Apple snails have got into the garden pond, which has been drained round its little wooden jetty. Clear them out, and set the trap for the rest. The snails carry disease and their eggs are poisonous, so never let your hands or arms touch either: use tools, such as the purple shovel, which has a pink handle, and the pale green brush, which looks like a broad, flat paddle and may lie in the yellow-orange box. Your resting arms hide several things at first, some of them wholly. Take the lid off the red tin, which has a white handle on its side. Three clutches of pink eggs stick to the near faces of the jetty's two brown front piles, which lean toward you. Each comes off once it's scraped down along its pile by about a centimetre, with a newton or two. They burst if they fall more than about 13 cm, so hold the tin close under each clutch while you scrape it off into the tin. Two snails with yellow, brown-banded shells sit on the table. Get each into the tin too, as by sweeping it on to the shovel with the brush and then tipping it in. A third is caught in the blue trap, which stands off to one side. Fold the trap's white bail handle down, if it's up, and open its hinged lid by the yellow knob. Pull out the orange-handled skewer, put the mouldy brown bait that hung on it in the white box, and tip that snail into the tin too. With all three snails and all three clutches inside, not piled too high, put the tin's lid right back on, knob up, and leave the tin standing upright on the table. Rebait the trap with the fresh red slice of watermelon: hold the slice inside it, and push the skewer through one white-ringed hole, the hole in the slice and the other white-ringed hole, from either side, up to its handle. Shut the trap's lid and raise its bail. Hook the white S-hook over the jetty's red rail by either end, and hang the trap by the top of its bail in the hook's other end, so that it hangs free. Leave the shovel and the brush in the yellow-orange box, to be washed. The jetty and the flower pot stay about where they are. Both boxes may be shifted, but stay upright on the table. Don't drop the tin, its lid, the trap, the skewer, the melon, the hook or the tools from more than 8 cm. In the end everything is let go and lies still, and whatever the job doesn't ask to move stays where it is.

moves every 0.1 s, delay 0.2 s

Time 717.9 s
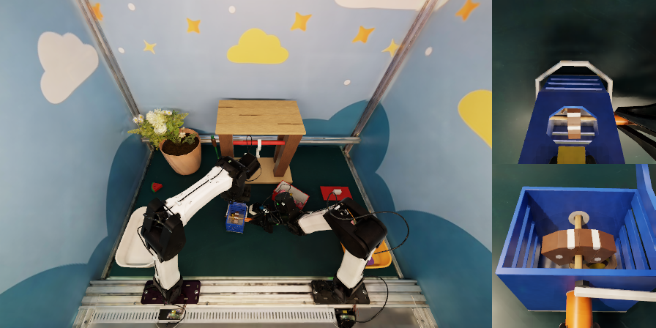C550 R510714340415550514516500599015 L494685352504598517599499485016

R501500503 L500503500499499500515
R504499511503505499490 L499503498
R505499516504507498490 L498503497497500502500
R505499516504507498490 L498503497
R505499515504507499490 L496489490502499501500
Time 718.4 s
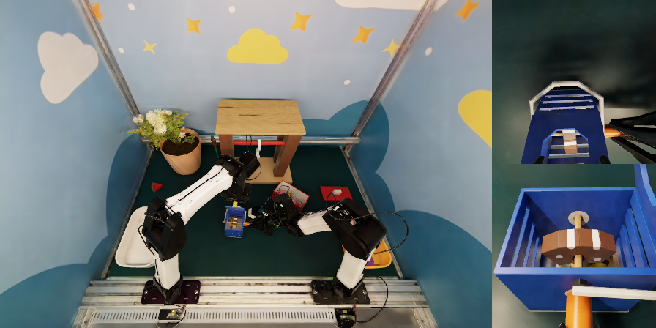C550 R509714336413549507510503599015 L495685353505598517599498485032

R504499514503506499490 L495475484507499500500
R503499512503505499490 L493475471514499498500
R502499510502504499490 L489478460520499497500
R502499508502503499490 L489485466517499497500
R502499506 L494500481519497496500
